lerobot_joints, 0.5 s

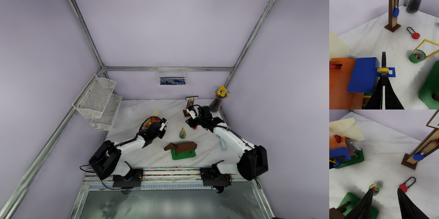R joints 21 77 60 -30 -10 -10, 343 -145 191, 56 39 -73, 56 -83 -1, 49. L joints -40 81 39 5 -5 2, 308 62 123, 66 -45 -60, -61 -79 -7, 5. Camera -125 63 892, 63 -2 -77, -1 -100 1
{"right_j1.pos": 20.6, "right_j2.pos": 76.9, "right_j3.pos": 59.8, "right_j4.pos": -29.7, "right_j5.pos": -10.0, "right_j6.pos": -9.9, "right_grip.pos": 51, "left_j1.pos": -39.7, "left_j2.pos": 80.8, "left_j3.pos": 38.6, "left_j4.pos": 5.2, "left_j5.pos": -4.7, "left_j6.pos": 1.8, "left_grip.pos": 6}

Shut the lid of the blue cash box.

{"right_j1.pos": 20.6, "right_j2.pos": 76.9, "right_j3.pos": 59.8, "right_j4.pos": -29.7, "right_j5.pos": -10.0, "right_j6.pos": -9.9, "right_grip.pos": 52, "left_j1.pos": -41.0, "left_j2.pos": 91.1, "left_j3.pos": 64.7, "left_j4.pos": -38.8, "left_j5.pos": -4.7, "left_j6.pos": -1.0, "left_grip.pos": 0}
